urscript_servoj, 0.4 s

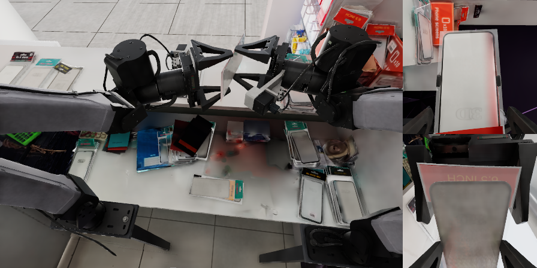R joints 24 84 42 39 -50 -92, 308 -26 503, 28 96 -3, 3 2 100, 70. L joints -35 80 35 48 36 -93, 276 4 504, 33 -94 2, 1 2 100, 91. Camera -71 0 804, 53 10 -84, 12 -99 -5
servoj([0.4192, 1.4662, 0.7263, 0.6873, -0.8654, -1.6090]) # right
rq_move(61) # right
servoj([-0.6061, 1.4022, 0.6059, 0.8413, 0.6271, -1.6213]) # left
rq_move(2) # left

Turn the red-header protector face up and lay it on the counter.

rq_move(76) # right
servoj([-0.6100, 1.4028, 0.6030, 0.8442, 0.6128, -1.6214]) # left
rq_move(35) # left
